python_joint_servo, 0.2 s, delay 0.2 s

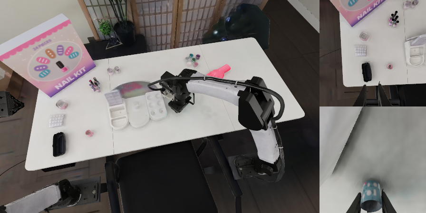R joints 43 133 106 -65 1 3, 317 -101 24, -2 -2 -100, 64 -77 1, 27. L joints 13 78 98 -85 6 13, 275 449 311, 45 0 -89, -1 -100 -1, 15. Camera 14 39 724, 43 -6 -90, -14 -99 0
right.servo_j([0.754, 2.314, 1.842, -1.139, 0.014, 0.059])
right.gripper.move(0.027)
left.servo_j([0.224, 1.359, 1.716, -1.479, 0.102, 0.222])
left.gripper.move(0.015)

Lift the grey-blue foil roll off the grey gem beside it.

right.servo_j([0.754, 2.309, 1.894, -1.181, 0.014, 0.060])
right.gripper.move(0.026)
